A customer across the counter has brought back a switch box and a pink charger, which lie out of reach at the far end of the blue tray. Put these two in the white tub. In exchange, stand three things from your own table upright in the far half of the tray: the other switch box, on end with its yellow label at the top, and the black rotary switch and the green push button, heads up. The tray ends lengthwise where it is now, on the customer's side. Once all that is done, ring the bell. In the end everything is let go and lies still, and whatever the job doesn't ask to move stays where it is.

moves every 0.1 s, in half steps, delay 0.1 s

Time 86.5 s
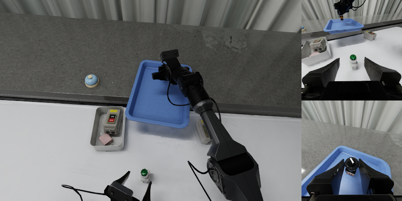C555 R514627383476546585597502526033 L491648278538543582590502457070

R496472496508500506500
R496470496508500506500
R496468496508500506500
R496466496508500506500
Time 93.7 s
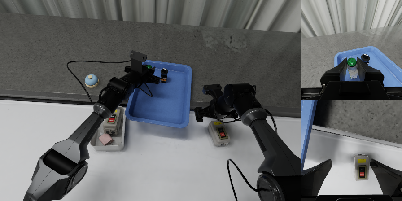C555 R559650334502597525600496508100 L501625380541539582589501455027

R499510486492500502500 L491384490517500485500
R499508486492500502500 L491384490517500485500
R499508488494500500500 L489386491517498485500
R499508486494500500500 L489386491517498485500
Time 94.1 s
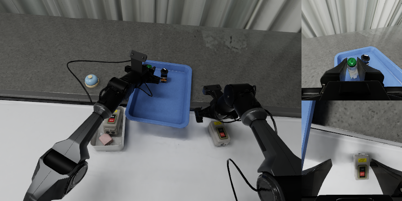C555 R559650334501597525600497508100 L501625380541539582589501455027

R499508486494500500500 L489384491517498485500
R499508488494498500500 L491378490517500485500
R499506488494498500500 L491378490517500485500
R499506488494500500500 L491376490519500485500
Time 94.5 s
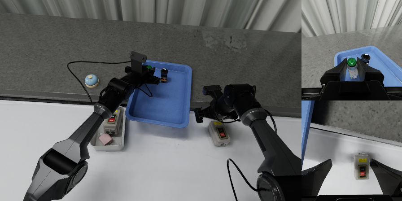C555 R559651334501597524600497508100 L501626380541539582589501455027

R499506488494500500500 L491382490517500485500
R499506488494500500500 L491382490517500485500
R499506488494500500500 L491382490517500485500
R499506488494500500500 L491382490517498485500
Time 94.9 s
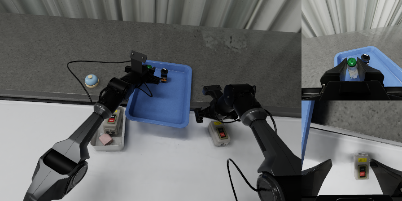C555 R559651334501597524600497508100 L501626380541539582589501455027

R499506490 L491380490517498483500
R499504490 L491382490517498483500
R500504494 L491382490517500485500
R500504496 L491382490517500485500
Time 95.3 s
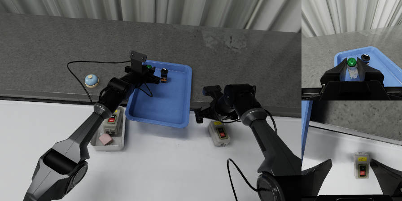C555 R559651333501597523600497508100 L501626381541539582589500455027

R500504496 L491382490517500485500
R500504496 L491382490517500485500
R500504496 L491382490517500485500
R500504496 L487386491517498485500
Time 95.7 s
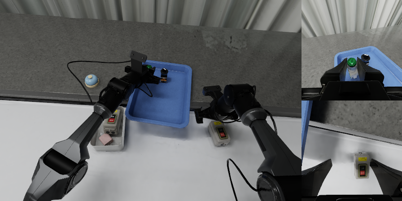C555 R559651333501597523600497508100 L501626380541539582589501455027

R500504496 L485392491517498485500
R500504496 L483394491517496483500
R500502496 L483390491519496483500
L484384493519496483500
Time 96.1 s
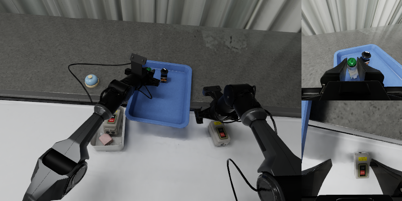C555 R559651333501597522600497508100 L501629380541540582590500456027

L484382493521498483500
L488384493521498483500
L488386495521498483500
L490384495519498483500
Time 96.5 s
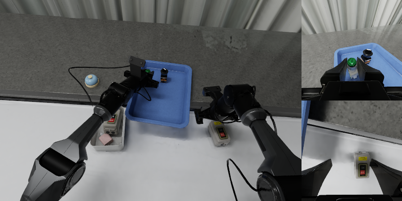C555 R559651332501598522600497508100 L500631380540540583590500456027

L500500500500500500500
hold
L500488498
L496486496
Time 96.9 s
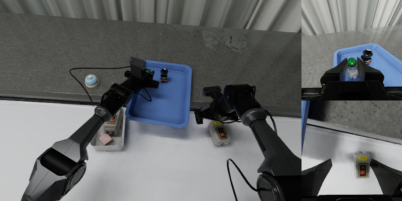C555 R559651332501598522600497508100 L500631381541537583590501456027

L494484494
L494482492
L494480492
L494478492
L493476490
L493474490
L493476490
L496446494506498494500
L498418496513500489500
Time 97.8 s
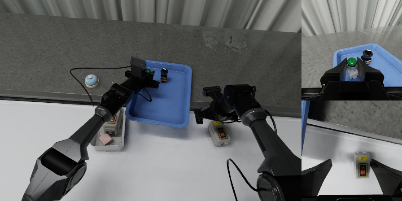C555 R559651332501598522600497508100 L501631381541537583590501456027

L498420496511500489500
L496424496511500489500
L496424496510498491500
L496424496509498489500
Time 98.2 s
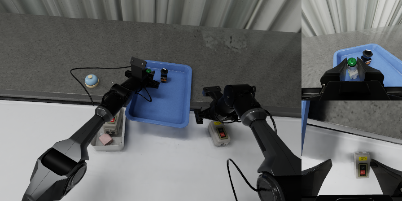C555 R559651332501598522600497508100 L501631381541536584589502455027

L496424494509498489500
L496424494510500491500
L496424494510500491500
L496424494510500491500
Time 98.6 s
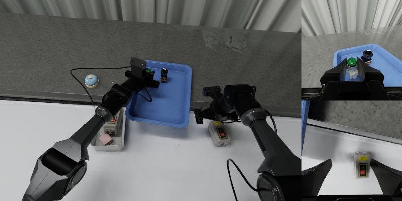C555 R559651332501598522600497508100 L501631381541536584590502456027

L496424494510500491500
L496424494510500491500
L496424494510500491500
L496424494509498489500
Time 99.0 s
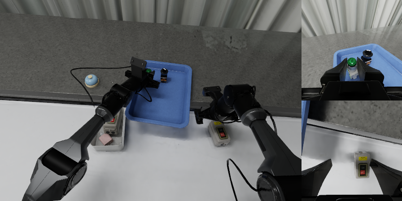C555 R559651332501598522600497508100 L501631381541536584590502456027

L494424494509498489500
L496424494509498489500
L496424494510500491500
L496424494510500491500
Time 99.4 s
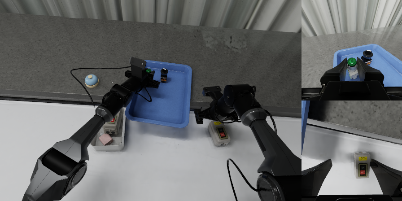C555 R559651332501598522600497508100 L501631381541536584590502456027

L496424494510500491500
L496424494510500491500
L496424494510500491500
L496424494510500491500
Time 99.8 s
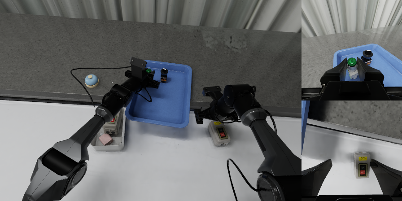C555 R559651332501598522600497508100 L501631381541536584590502456027

L494424494509500489500
L496424494507498490500
L494424494507498490500
L494424494507498490500
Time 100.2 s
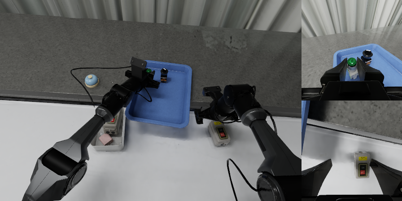C555 R559651332501598522600497508100 L501631381541536584589502455027

L496424494507498490500
L494424494507498490537
L496424494507498490537
L496420494509500489524
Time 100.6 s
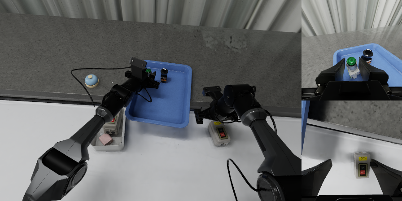C555 R559651332501598522600497508100 L501633381541537584590502456047

L496410492511500489506
L496406492513500489500
L496404494511498487500
L496398494513498487500
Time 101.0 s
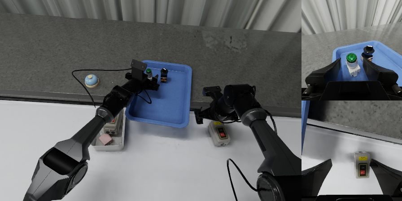C555 R559651332501598522600497508100 L501635381540539583590503456062

L498380496517500483500
L500364496523500483500
L500366496523500483500
L498368496521500483500
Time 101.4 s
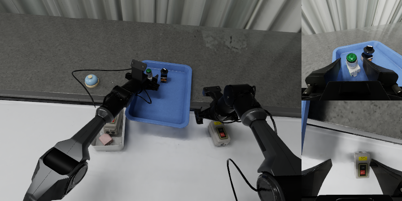C555 R559651332501598522600497508100 L501635381540538583590502456062

L498374494519500485500
L496376494519500485500
L496378494517498485500
L496378494517498485500
